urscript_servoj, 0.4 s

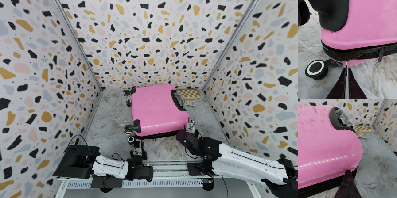R joints 62 54 39 -45 53 52, 215 -190 185, 85 -11 -52, -11 -99 2, 0. L joints -94 80 21 -10 -71 -77, 142 99 86, 93 -19 -31, -15 -98 13, 6. Camera -58 63 802, 64 -2 -77, -1 -100 1
servoj([1.0754, 0.9354, 0.6756, -0.7798, 0.9217, 0.9073]) # right
rq_move(255) # right
servoj([-1.6404, 1.3967, 0.3593, -0.1791, -1.2395, -1.3407]) # left
rq_move(240) # left

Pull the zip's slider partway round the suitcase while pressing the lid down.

servoj([0.7290, 0.7572, 0.4696, -0.2835, 0.5958, 0.6832]) # right
rq_move(254) # right
servoj([-1.7357, 1.6721, 0.5832, -0.2340, -1.2817, -1.4210]) # left
rq_move(255) # left
